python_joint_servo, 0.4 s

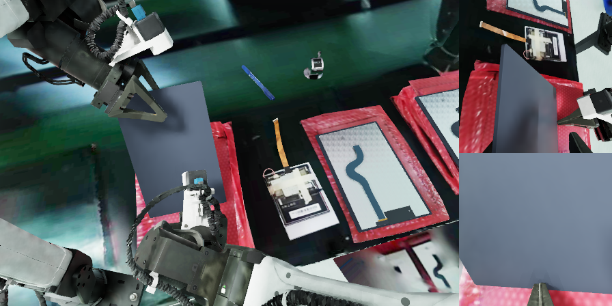R joints 81 111 64 0 32 55, 157 147 72, 60 50 -62, 36 -87 -34, 0. L joints 1 98 91 -89 46 62, 287 192 222, -6 -72 -70, -84 -34 43, 52. Camera 40 2 564, 45 15 -88, 17 -98 -8
right.servo_j([1.421, 1.937, 1.119, 0.001, 0.553, 0.962])
right.gripper.move(0.000)
left.servo_j([0.010, 1.702, 1.580, -1.551, 0.799, 1.077])
left.gripper.move(0.052)

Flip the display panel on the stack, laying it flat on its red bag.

right.servo_j([1.413, 1.951, 1.125, -0.029, 0.531, 0.957])
left.servo_j([-0.061, 1.514, 1.518, -1.543, 0.741, 0.951])
